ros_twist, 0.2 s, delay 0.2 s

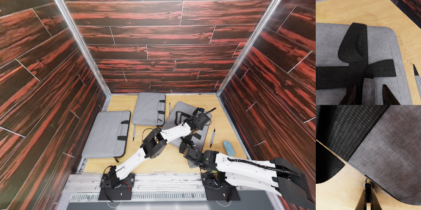R 106 -168 16, 25 5 -97, 19 -98 0, 8. L 364 -251 85, 60 -45 -66, -53 -84 10, 37. Camera -46 59 801, 63 0 -78, -1 -100 -1

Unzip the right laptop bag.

right_twist: {linear: {x: 0.004, y: -0.006, z: 0.000}, angular: {x: 0.00, y: -0.03, z: 0.27}}
right_gripper: {position: 0.000}
left_twist: {linear: {x: 0.002, y: -0.001, z: -0.022}, angular: {x: 0.00, y: 0.00, z: 0.00}}
left_gripper: {position: 0.037}
